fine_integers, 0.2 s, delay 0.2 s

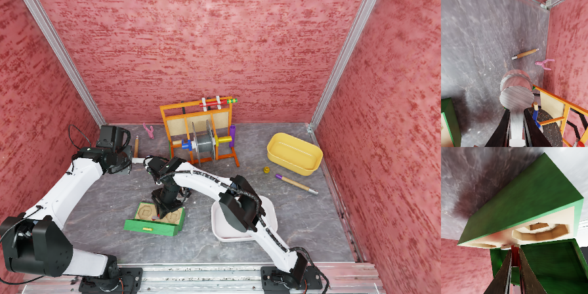R 197 156 85, -37 39 -84, -72 -70 0, 11. L 373 289 190, 57 9 -82, 82 -6 56, 18. Camera -131 -60 883, 63 -1 -77, -1 -100 0
19678,15600,8454,-25994,11008,7544,1129,37281,28920,19030,19382,18852,6978,1801

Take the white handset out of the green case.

19665,15566,7783,-26100,11105,7434,0,37280,28920,19029,19398,18828,6960,288
